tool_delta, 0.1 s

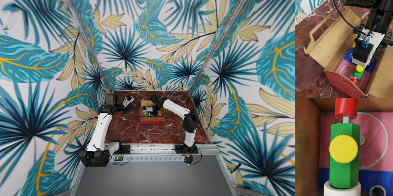R 43 750 390, -42 91 -7, -3 6 100, 34. L -114 589 379, 73 53 43, 51 0 -86, 38. Camera 890, 1 78 63, 100 -2 0

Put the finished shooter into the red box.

R500502503498502499466 L500500500500500500499
